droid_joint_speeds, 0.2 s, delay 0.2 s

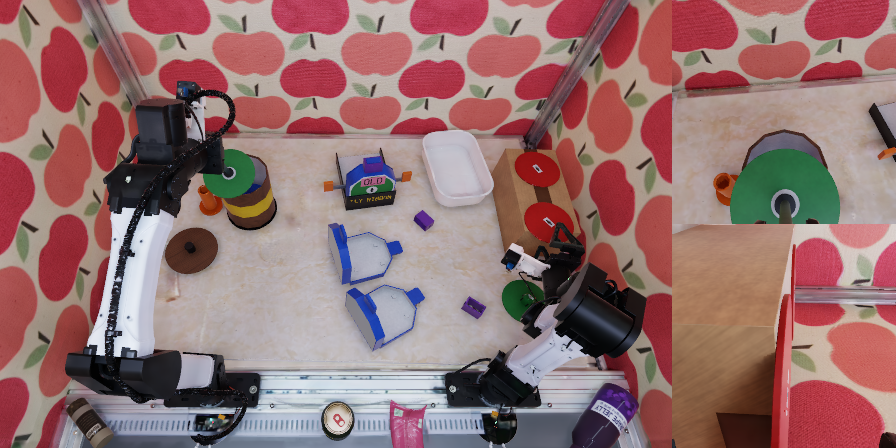R joints -42 96 10 82 -31 -92, 314 -469 132, 98 -19 -8, 8 -2 100, 94. L joints -4 78 98 -53 0 0, 380 280 389, 83 -6 -55, -8 -100 -1, 20. Camera -141 50 963, 51 -1 -86, 0 -100 1

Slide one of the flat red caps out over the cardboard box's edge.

[-0.05, -0.04, -0.05, 0.00, -0.05, -0.01, 0.43, 0.00, 0.00, 0.00, 0.00, 0.00, 0.00, 1.00]
